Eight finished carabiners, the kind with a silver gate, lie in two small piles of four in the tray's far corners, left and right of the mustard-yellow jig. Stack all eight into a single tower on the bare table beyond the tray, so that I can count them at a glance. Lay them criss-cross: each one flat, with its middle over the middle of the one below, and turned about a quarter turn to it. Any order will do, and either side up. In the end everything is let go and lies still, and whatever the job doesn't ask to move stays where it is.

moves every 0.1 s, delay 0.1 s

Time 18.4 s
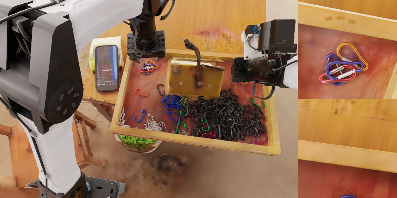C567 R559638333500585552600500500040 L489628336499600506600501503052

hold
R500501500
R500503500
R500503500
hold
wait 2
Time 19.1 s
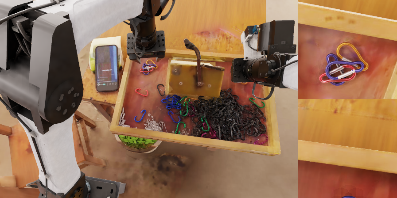C567 R559639333500585552600500500040 L489628336499600506600501503052

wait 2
R500500500500500500495
R500500500500500500495
R500500499500500500494
R500500499500500500494
R500500500500500500494
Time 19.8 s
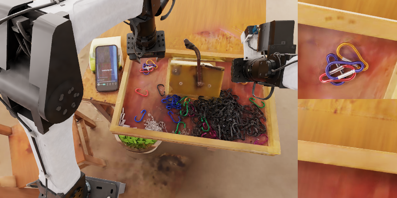C567 R559639333500585552600500500032 L489628336499600506600501503052

R500499500500500500494
R500499500500500500494
R500499500500500500494
R500500500500500500494
R500500500500500500494
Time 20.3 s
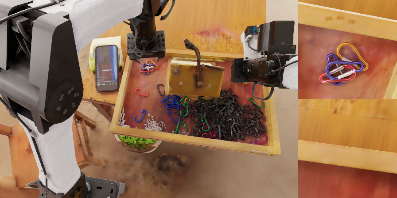C567 R559639333500585552600500500023 L489628336499600506600501503052

R500500500500500500494
R500500500500500500495
R500500500500500500507
hold
hold
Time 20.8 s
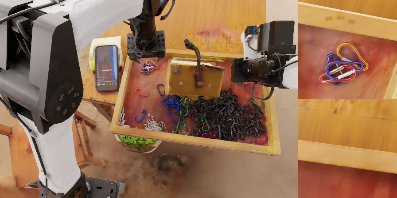C567 R559639333500585552600500500022 L489628336499600506600501503052

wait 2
R500482503502500500509
R501463506503500500500
R493460511502497500500
R486457518502493500500
R474459531504482501500
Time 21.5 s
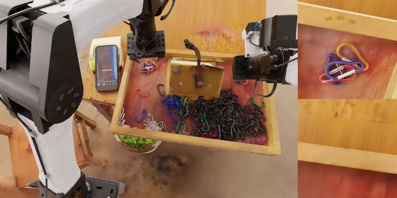C567 R558635334500586552600500500022 L489628336499600506600501503052

R464463538504472502500
R454473547504465503500
R447483550504461503500
R441491550503458503500
R440493550504457504500
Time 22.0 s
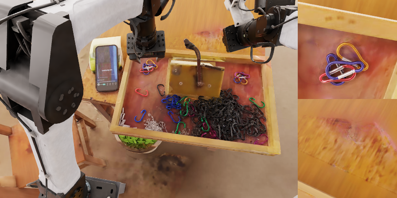C567 R546624354483581556595499532022 L489628336499600506600501503052

R446496543504459504500
R452500533504460505500
R463505518501470504500
R469507509500480504500
R479512498497490503500
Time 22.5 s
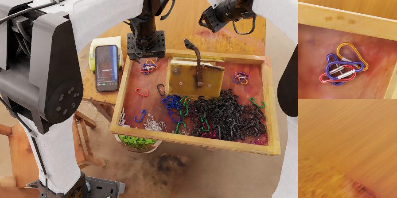C567 R531626373459577548574497568022 L489628336499600506600501503052

R486514496497496503500
R491509497498498503500
R493506498499498503500
R494504498499498503500
R493503498499498503500
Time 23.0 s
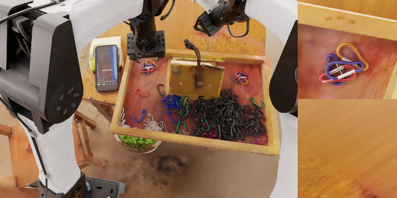C567 R528630372457578545571498571022 L489628336499600506600501503052

R493503498499498503500
R494503498499498503500
R494503497499498503500
R494503497498498503500
R494502497498498503500
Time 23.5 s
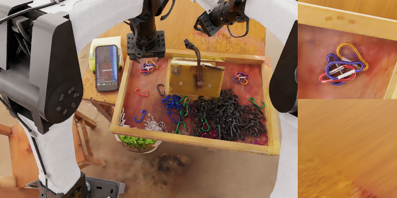C567 R528631373457578545571498571022 L489628336499600506600501503052

R494501498499498503500
R494500498499498503500
R494500498499498503500
R494500498499498503500
R494500498499498503500
R494500498499498503500
R494500498499499503500
R495499498
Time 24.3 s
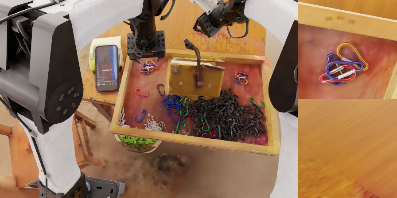C567 R528631372456578545570499571022 L489628336499600506600501503052

R496499499
R497499499
R497499499
R497499499
R498499499
R498499499
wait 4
R492502507
R485505514
